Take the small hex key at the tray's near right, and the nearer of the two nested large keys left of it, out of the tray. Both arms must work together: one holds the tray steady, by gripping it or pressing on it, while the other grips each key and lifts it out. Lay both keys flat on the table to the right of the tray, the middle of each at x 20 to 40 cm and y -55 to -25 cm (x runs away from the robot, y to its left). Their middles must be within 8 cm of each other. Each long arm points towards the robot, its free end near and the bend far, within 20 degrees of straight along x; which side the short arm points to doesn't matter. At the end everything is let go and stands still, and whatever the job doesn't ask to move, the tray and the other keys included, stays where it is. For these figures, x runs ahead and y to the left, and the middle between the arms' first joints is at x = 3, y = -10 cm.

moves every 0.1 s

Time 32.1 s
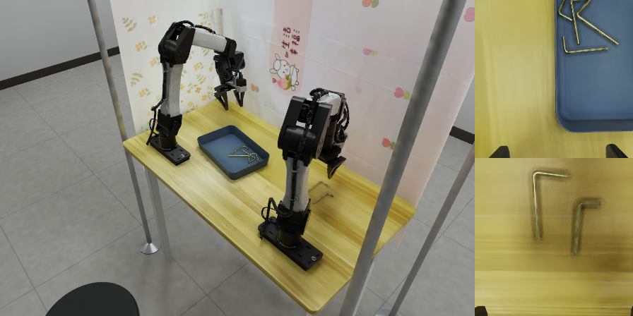C539 R566695474500600499569499427093 L498692569525582448418489444066

hold
hold
hold
hold
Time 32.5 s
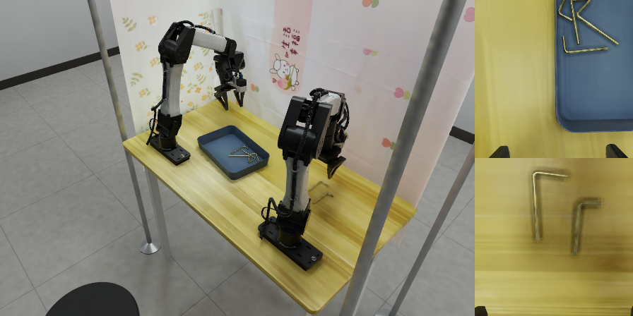C539 R566695474500600499569499427093 L498692569524582448418489444066

hold
hold
hold
hold
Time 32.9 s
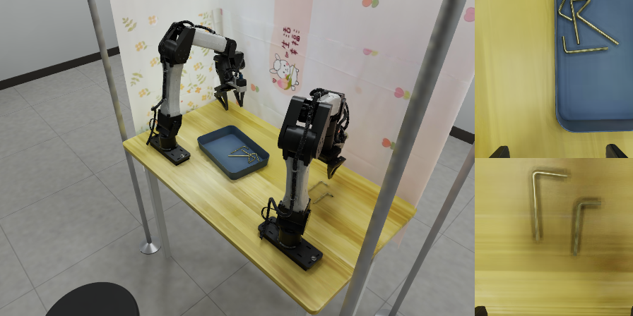C539 R566695474500600499569499427093 L498692569524582448418489444066

hold
hold
hold
hold
